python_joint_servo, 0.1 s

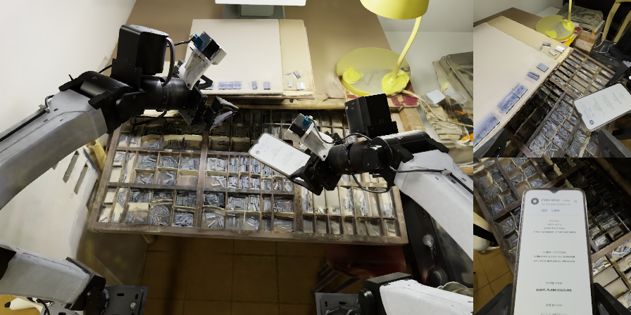R joints 14 68 52 -41 -25 -38, 269 -146 187, 37 53 -76, 85 -52 4, 77. L joints -27 82 74 -25 24 14, 350 36 305, 50 -71 -50, -81 -58 0, 94. Camera -104 -12 736, 58 1 -82, 3 -100 1
right.servo_j([0.251, 1.183, 0.899, -0.715, -0.437, -0.659])
right.gripper.move(0.077)
left.servo_j([-0.463, 1.436, 1.288, -0.432, 0.417, 0.252])
left.gripper.move(0.094)

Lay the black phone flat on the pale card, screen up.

right.servo_j([0.317, 1.268, 1.082, -0.874, -0.506, -0.758])
right.gripper.move(0.066)
left.servo_j([-0.379, 1.372, 1.211, -0.538, 0.654, 0.461])
